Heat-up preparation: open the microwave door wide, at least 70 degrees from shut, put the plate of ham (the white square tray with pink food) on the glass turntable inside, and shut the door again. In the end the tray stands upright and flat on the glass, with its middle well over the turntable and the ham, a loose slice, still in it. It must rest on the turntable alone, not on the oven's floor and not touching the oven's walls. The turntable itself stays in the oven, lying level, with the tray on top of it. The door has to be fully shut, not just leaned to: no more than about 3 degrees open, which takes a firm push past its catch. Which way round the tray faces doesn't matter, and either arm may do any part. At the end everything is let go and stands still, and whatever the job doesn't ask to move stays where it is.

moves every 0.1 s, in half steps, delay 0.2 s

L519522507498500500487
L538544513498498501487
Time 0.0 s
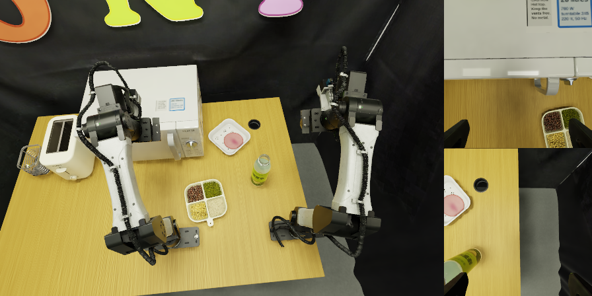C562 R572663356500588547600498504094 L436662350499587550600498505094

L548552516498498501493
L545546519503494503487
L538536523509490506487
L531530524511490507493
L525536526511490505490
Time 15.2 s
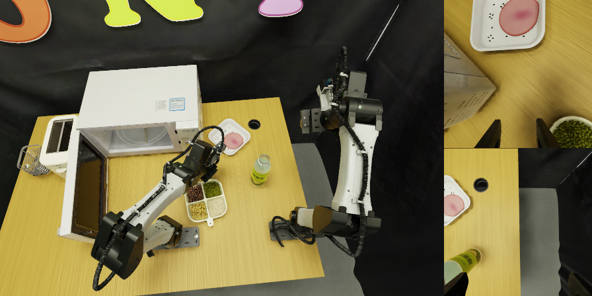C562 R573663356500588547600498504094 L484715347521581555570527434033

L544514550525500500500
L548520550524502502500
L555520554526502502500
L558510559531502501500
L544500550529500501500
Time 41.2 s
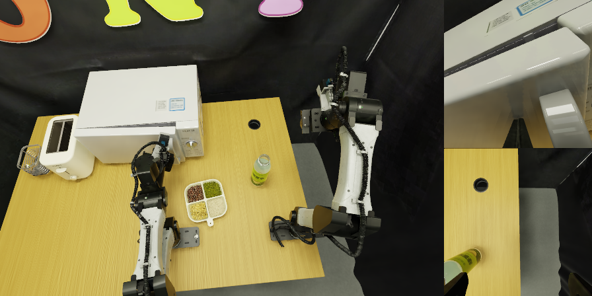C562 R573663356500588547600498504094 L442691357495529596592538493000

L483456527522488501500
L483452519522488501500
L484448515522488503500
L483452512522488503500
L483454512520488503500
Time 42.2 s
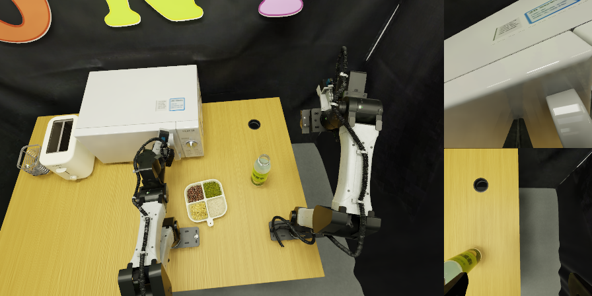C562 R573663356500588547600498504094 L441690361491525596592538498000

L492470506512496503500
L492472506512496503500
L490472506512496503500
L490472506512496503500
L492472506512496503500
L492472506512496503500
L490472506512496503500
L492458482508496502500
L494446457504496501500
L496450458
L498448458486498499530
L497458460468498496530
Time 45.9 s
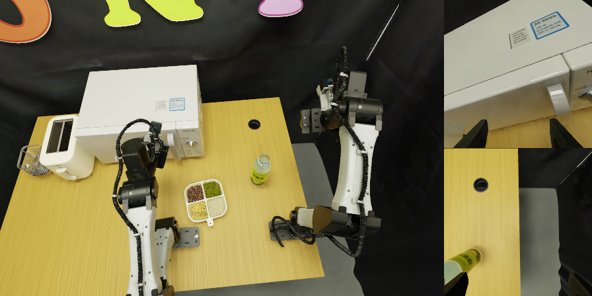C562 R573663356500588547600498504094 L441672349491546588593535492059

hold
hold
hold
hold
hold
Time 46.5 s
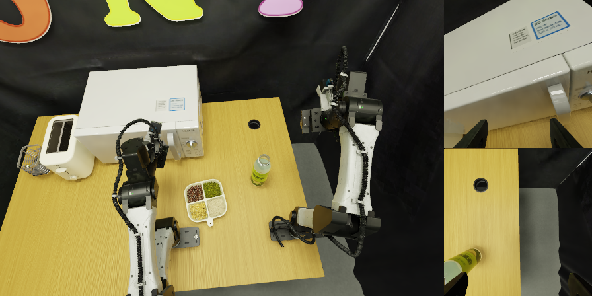C562 R573663356500588547600498504094 L441672349490546588593535492059

done
